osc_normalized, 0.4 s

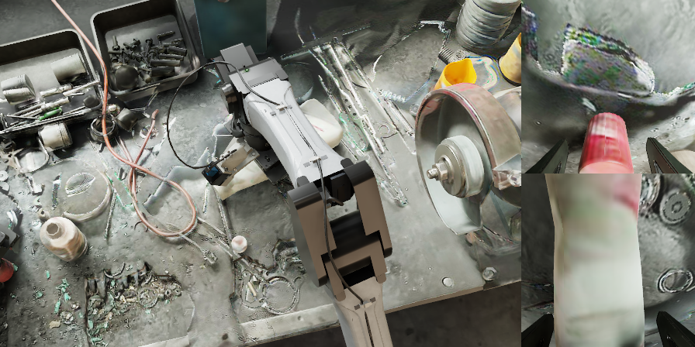R 455 -179 35, 1 -11 -99, 92 40 -4, 92. L 361 293 38, -5 -6 -100, 72 -69 1, 72. Camera 78 -76 903, 37 -9 -92, -23 -97 0

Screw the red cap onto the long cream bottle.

[0.000, -0.002, 0.002, 0.000, 0.000, 0.000, -1.00, 0.000, 0.000, 0.000, 0.000, 0.000, 0.000, -0.57]
